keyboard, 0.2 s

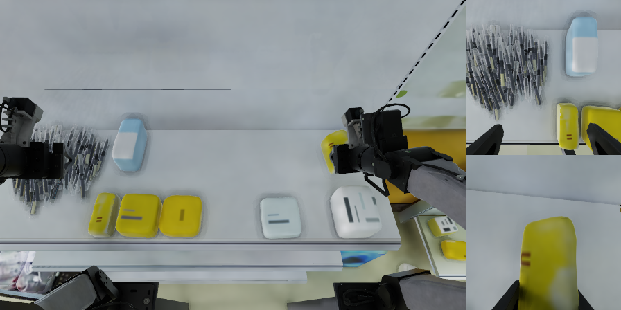R 280 624 348, -7 83 55, 99 1 11, 45. L -387 513 275, 0 88 48, 100 0 0, 88. Camera 715, 0 87 49, 100 0 0

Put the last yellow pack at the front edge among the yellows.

R> a19 r4 s7 i1 x45
